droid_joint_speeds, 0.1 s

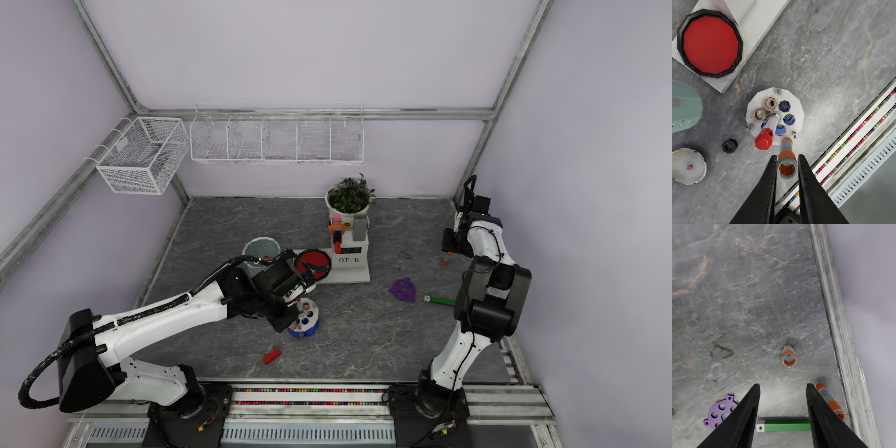R joints -20 106 83 -45 -4 -6, 416 -444 118, 40 -8 -91, -24 -97 -2, 48. L joints -55 79 63 -53 -1 -6, 178 52 151, 20 -28 -94, -76 -65 3, 19. Camera -132 -64 886, 64 0 -77, 0 -100 0

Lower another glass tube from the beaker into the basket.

[0.01, -0.03, -0.06, 0.05, 0.01, 0.00, 0.48, 0.00, -0.01, 0.01, -0.01, 0.00, -0.01, 1.00]
